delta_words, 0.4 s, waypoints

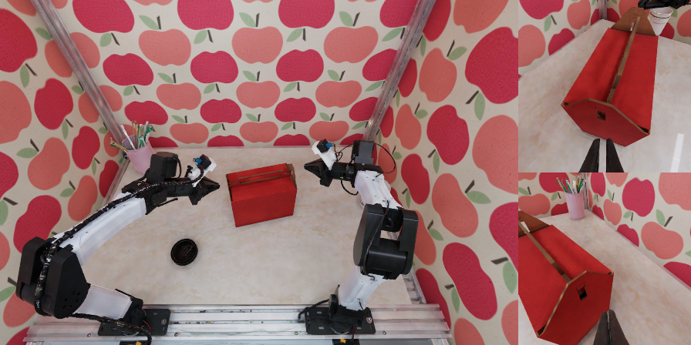R 156 643 569, -80 36 49, 52 -1 86, 0. L -155 643 489, 75 51 43, 50 0 -87, 5. Camera 861, -1 76 65, 100 2 0

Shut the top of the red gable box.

R right 0 tipaway 0 L right 36 up 51 away 19 tipnear 2 cw 12 tipleft 6 open 32
